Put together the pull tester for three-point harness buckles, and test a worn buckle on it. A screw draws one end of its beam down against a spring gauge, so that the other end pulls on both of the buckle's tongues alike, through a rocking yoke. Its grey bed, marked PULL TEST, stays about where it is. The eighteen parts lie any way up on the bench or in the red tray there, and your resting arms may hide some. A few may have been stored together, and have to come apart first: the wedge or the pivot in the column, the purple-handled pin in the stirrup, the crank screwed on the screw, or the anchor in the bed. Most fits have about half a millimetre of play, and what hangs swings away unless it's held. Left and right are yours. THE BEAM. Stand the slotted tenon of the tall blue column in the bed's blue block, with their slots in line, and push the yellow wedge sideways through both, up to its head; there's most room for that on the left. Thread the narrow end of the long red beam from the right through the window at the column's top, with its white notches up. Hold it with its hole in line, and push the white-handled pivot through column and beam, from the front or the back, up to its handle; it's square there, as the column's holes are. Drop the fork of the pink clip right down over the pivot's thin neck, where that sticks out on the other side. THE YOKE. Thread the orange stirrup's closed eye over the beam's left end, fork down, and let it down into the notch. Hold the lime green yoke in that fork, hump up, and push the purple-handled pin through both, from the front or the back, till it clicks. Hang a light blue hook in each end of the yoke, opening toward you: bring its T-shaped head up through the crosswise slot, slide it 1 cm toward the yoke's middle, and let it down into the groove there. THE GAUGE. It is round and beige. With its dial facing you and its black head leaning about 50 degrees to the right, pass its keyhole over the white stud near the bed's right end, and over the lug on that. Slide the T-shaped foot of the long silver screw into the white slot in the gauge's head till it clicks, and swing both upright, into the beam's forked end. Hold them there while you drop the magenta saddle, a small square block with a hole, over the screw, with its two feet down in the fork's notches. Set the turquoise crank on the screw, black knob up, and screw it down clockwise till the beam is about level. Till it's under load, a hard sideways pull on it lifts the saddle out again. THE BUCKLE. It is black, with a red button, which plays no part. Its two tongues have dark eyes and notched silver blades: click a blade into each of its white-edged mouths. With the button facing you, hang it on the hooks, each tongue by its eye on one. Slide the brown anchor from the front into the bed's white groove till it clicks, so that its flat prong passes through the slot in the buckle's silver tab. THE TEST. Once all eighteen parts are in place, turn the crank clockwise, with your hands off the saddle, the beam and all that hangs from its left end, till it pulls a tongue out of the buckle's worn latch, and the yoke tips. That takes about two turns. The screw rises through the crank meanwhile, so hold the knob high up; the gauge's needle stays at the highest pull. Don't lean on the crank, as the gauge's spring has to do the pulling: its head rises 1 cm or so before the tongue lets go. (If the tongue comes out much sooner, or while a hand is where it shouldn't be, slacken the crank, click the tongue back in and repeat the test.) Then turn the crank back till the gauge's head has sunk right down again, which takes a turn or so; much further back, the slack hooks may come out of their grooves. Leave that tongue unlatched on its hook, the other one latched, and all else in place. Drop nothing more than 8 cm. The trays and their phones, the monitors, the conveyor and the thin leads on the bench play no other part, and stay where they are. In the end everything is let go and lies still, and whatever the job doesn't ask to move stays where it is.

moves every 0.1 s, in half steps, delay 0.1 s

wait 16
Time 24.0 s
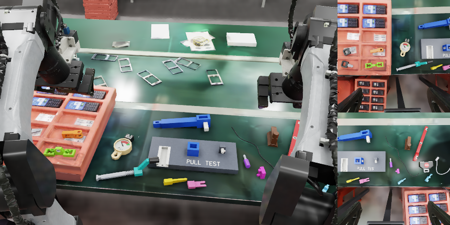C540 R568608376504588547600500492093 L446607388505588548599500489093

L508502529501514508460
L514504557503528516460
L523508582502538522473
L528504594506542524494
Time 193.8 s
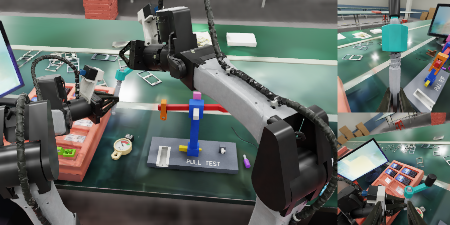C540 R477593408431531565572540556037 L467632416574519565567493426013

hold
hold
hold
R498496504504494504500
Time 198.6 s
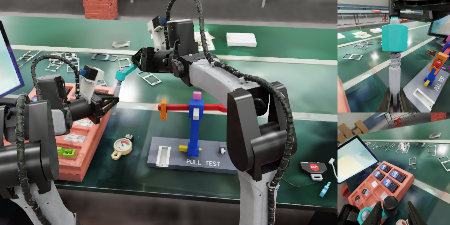C540 R481610432430533564571540557037 L467632416574519565567493426013

R490490499
R490490499
R490490499
R490490499
R494492502
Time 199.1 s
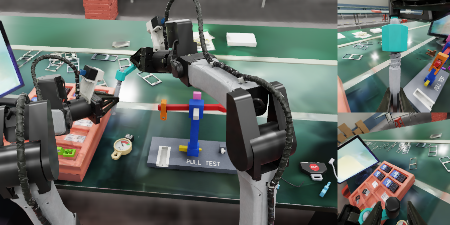C540 R480609431430532564571540558037 L467632416574519565567493426013

R500494502
R502496502
hold
hold
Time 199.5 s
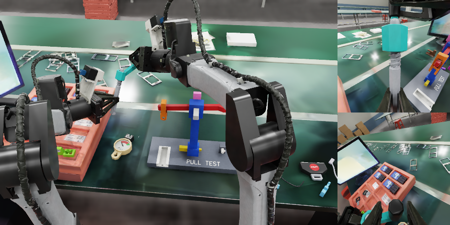C540 R479609432430531565571540557037 L467632416574519565567493426013

hold
R500500500500500500463
R500500500500500500463
R500500500500500500484
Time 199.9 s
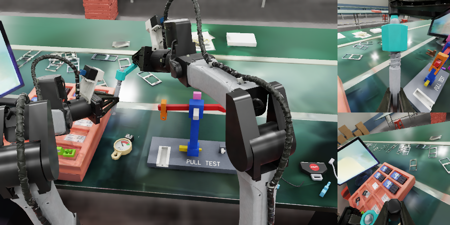C540 R479609432430531565571540557017 L467632416574519565567493426013

R500500500500500500484
R500500498500500500484
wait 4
R496496506500502500490
R491490511500504498490
R481490519
R472494522 L500504498
R465498520 L500508496
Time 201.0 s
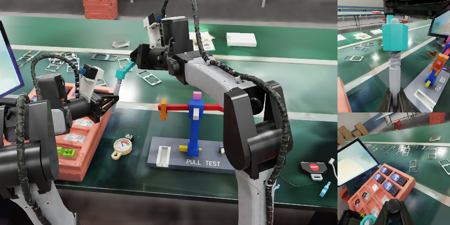C540 R476607434431531566572539557017 L467631416574518565567495426013

R463498516 L500510496
R461496507 L500508496
R462496501 L500508496
R464494492494504500490 L500508496
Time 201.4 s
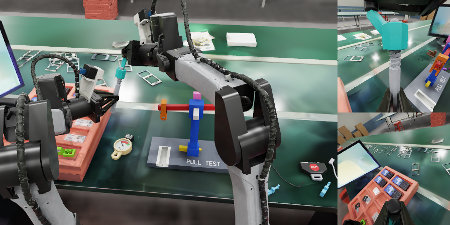C540 R469605435431530566572539557017 L467631416574518565567495426013

R465494486494502500490 L500508496
R469494478494502500490 L500508496
R474494474 L500508498
R482494469 L500506498
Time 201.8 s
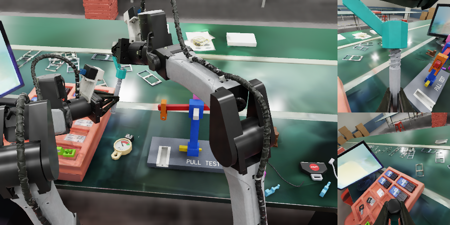C540 R464604432431530566572539557017 L467633416573520565567493426013

R486488463
R493482451496500498490
R496478444498496500490 L502494498
R508480440 L502494500
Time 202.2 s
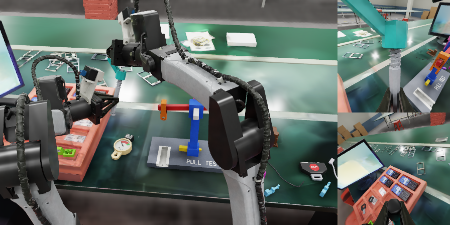C540 R462602428432531566572539557017 L466633416573520565567492427013

R514484447 L502494498
R515490459 L502496500
R518492469 L500496500
R520496475
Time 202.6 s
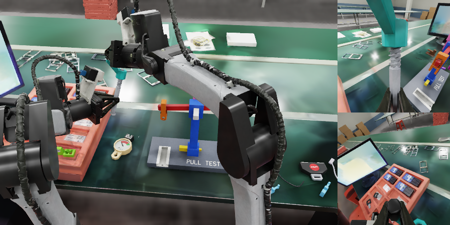C540 R463600422431531565572539558017 L467633415574519565567493426013

R522496477
R522496477
R519498481
R523498484
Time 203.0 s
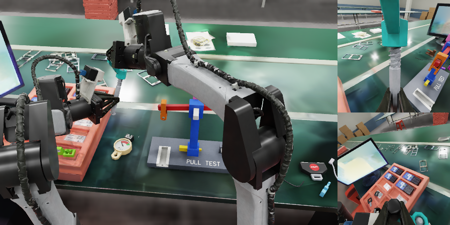C540 R465599420431531565572540557017 L467632415574519564566493426013

R525498486
R525498486
R521498485
R517498489
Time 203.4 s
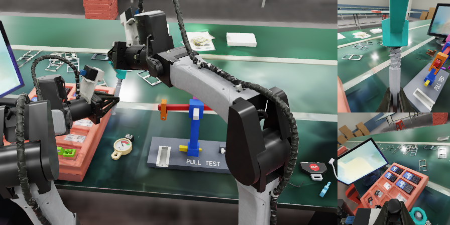C540 R466599419431531565572540557017 L467632415574519564566493426013

R515498491
R515500491
R515500491
R515500491
R513498493
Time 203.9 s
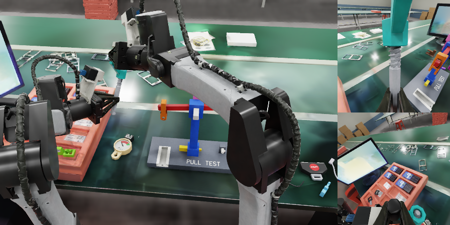C540 R467599418431531565572540557017 L467632415574519564566493426013

R508500495
R502500498
hold
hold
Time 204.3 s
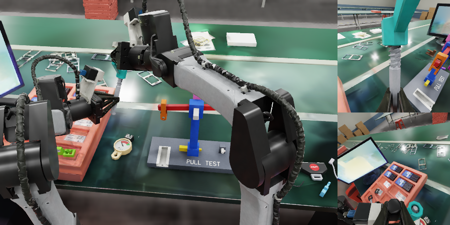C540 R468599417431532565572540557017 L467632415574519564566493426013

hold
R504502494502498500490
R509506489502496500490
R521506487
R529504488502494502490
R532504496504494502490
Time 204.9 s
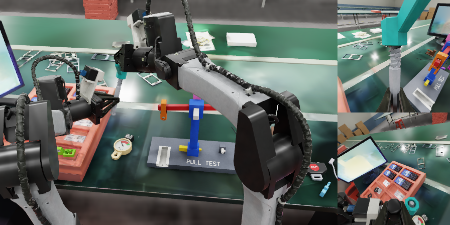C540 R472600416431532565572540557017 L467633415574519564566493426013

R534506500504494502490
R531504510504496502490
R529504518
R524506526
